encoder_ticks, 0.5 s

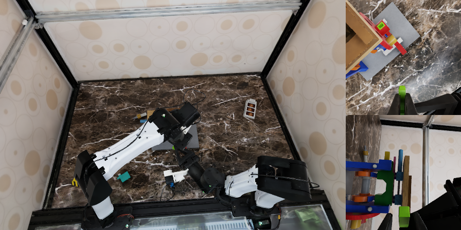R joints 74 90 18 76 39 -97, 206 6 178, 83 56 3, -6 4 100, 23. L joints -55 101 97 -68 -5 -12, 240 -6 193, 25 -19 -95, -66 -75 -2, 7. Camera -113 46 927, 54 -4 -84, -7 -100 0
2885,3075,2252,2907,2491,950,23,1423,3201,3153,1271,1992,1906,7

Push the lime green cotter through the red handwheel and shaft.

2887,3075,2267,2890,2491,962,0,1423,3201,3153,1271,1992,1906,0
